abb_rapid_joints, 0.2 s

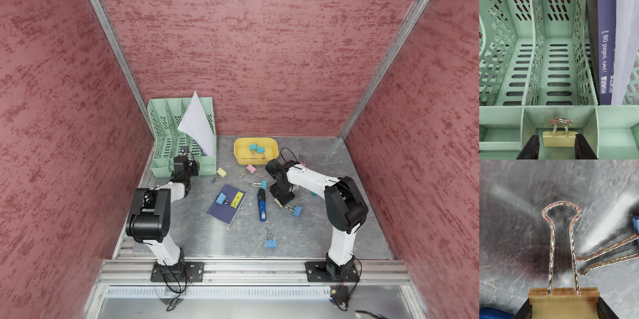R joints 31 111 78 -61 0 88, 290 -130 38, -5 -5 -100, -83 -55 7, 48. L joints -1 98 45 26 -4 -2, 467 309 104, 89 6 -46, 7 -100 0, 32. Camera -118 71 886, 61 -1 -79, 0 -100 1
T_ROB_R: MoveAbsJ [31.3,110.8,78.3,-61.1,-0.2,87.9], vmax, fine, tool0;
T_ROB_R: g_MoveTo 48.3;
T_ROB_L: MoveAbsJ [-0.5,98.0,45.0,26.0,-3.7,-2.5], vmax, fine, tool0;
T_ROB_L: g_MoveTo 31.8;

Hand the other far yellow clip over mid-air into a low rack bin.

T_ROB_R: MoveAbsJ [31.2,107.8,80.1,-64.1,-0.2,87.8], vmax, fine, tool0;
T_ROB_R: g_MoveTo 34.9;
T_ROB_L: MoveAbsJ [-0.5,98.2,44.8,25.9,-3.5,-2.4], vmax, fine, tool0;
T_ROB_L: g_MoveTo 32.0;
